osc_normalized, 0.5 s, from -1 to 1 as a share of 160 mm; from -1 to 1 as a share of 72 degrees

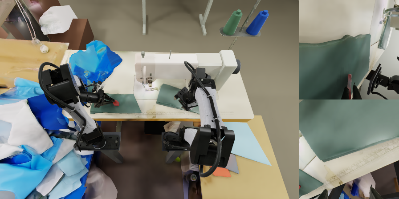R 185 -190 343, 21 27 -94, -66 -67 -34, 50. L 231 179 267, 14 -83 -54, 11 -53 84, 4. Camera -193 -32 1077, 47 0 -88, 1 -100 1

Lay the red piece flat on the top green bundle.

[0.049, -0.263, 0.055, -0.154, -0.200, 0.120, -0.92, -0.001, 0.050, 0.024, 0.007, -0.003, -0.001, 0.03]
